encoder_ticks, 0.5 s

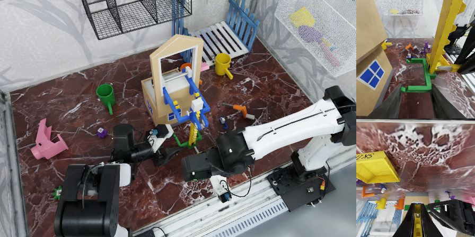R joints 78 95 70 -59 27 -106, 138 -8 113, 47 2 -88, -4 100 0, 12. L joints -23 93 26 36 60 28, 235 40 97, 4 -97 -26, -100 -3 -2, 52. Camera -105 181 857, 47 -21 -86, -40 -92 0
2939,3129,2849,1380,2355,839,12,1782,3111,2346,2462,2733,2371,52

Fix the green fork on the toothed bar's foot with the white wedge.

2939,3129,2849,1380,2355,839,0,1782,3076,2358,2397,2733,2371,12
